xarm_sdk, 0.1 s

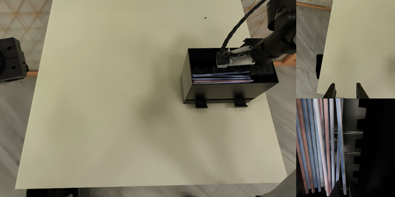R 414 -263 112, 16 11 -98, 99 2 17, 13. L 326 289 289, 40 6 -92, 18 -98 1, 30. Camera 101 44 654, 38 -4 -92, -5 -100 2
right.set_servo_cartesian([414.4, -263.1, 112.0, 170.3, -6.2, 92.4])
right.set_gripper_position(123)
left.set_servo_cartesian([325.5, 288.5, 288.6, 179.6, -23.6, 10.3])
left.set_gripper_position(275)

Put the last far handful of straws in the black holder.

right.set_servo_cartesian([414.8, -263.9, 176.8, 169.4, -2.3, 90.0])
right.set_gripper_position(129)
left.set_servo_cartesian([325.3, 288.5, 288.5, 179.6, -23.6, 10.3])
left.set_gripper_position(281)
